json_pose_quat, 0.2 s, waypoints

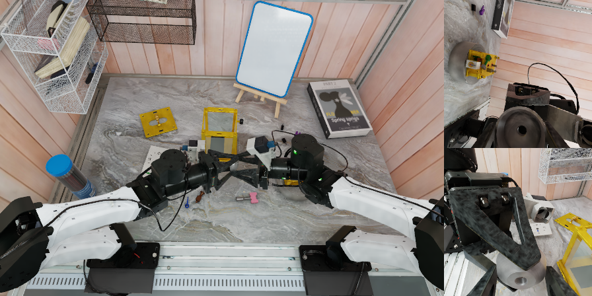R 197 -9 211, 16 97 -20, 98 -17 -3, 45. L 196 0 218, 43 -89 -17, 23 -7 97, 44. Camera -151 41 839, 54 -2 -84, 1 -100 2
{"right": {"position": [0.197, -0.009, 0.211], "rotation": [0.416, -0.600, -0.490, -0.476], "gripper": 0.045}, "left": {"position": [0.196, 0.000, 0.218], "rotation": [0.639, 0.727, 0.235, 0.086], "gripper": 0.044}}

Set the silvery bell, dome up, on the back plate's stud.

{"right": {"position": [0.197, -0.006, 0.219], "rotation": [0.413, -0.584, -0.497, -0.490], "gripper": 0.000}, "left": {"position": [0.198, -0.001, 0.218], "rotation": [0.642, 0.724, 0.240, 0.076], "gripper": 0.000}}
